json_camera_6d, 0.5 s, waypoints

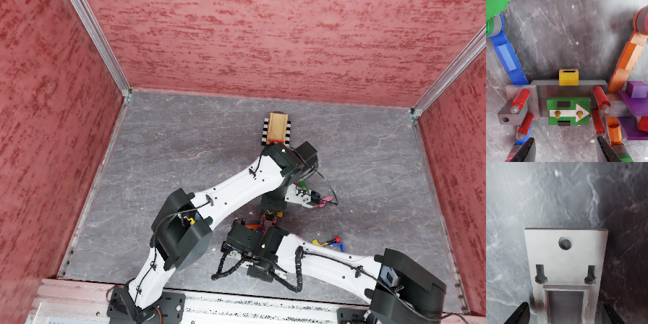R 51 287 764, -4 46 89, 25 -85 45, 56. L 88 114 769, 3 47 88, -20 87 -46, 49. Camera 827, 1 -47 -88
{"right": {"position": [0.051, 0.287, 0.764], "rotation": [-0.967, -0.242, 0.078, 0.251, -0.854, 0.455], "gripper": 0.056}, "left": {"position": [0.088, 0.114, 0.769], "rotation": [0.980, 0.161, -0.115, -0.196, 0.867, -0.458], "gripper": 0.049}}

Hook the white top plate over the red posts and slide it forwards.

{"right": {"position": [0.057, 0.292, 0.764], "rotation": [-0.966, -0.236, 0.101, 0.256, -0.857, 0.447], "gripper": 0.056}, "left": {"position": [0.088, 0.114, 0.769], "rotation": [0.980, 0.161, -0.114, -0.196, 0.868, -0.457], "gripper": 0.048}}
